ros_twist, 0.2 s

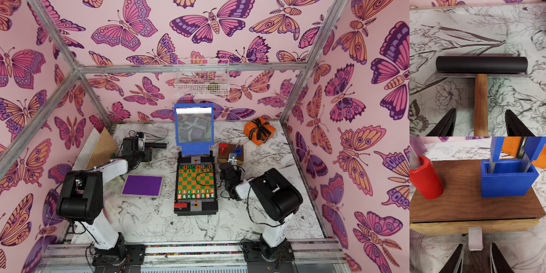R 385 -190 29, 83 -14 -54, -16 -99 0, 30. L 462 269 73, 70 -5 -71, -7 -100 0, 57. Camera -93 -46 888, 63 -1 -78, -2 -100 -1

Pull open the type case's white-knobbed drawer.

right_twist: {linear: {x: 0.014, y: -0.008, z: -0.003}, angular: {x: 0.00, y: 0.00, z: -0.01}}
right_gripper: {position: 0.030}
left_twist: {linear: {x: 0.000, y: 0.000, z: 0.000}, angular: {x: 0.00, y: 0.00, z: 0.00}}
left_gripper: {position: 0.057}
